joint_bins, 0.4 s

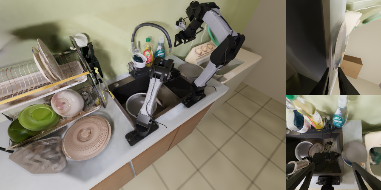R joints -14 77 99 -84 -6 -12, 279 -278 513, 47 0 -88, -2 -100 -1, 92. L joints -59 135 80 30 29 -79, 241 -320 242, -1 -92 -39, 3 -39 92, 22. Camera -248 393 885, 55 -37 -75, -56 -83 0

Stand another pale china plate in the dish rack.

128 128 128 128 128 128 255 121 148 159 118 123 127 60
